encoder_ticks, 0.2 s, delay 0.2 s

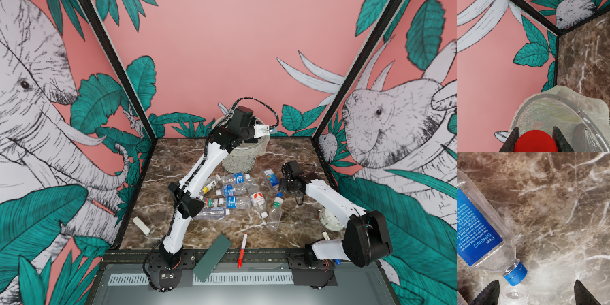R joints 18 81 54 -45 13 34, 299 -253 96, 35 -13 -93, -33 -94 0, 66. L joints -44 125 148 -47 5 61, 452 -85 380, 64 -65 -42, -63 -12 -77, 28. Camera -101 61 890, 63 -1 -78, -1 -100 0
2249,2965,2668,1534,2199,2434,66,1549,3471,3727,1512,2103,2739,28

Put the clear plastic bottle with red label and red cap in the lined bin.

2267,2994,2707,1444,2159,2482,65,1606,3506,3725,1618,2208,2582,23
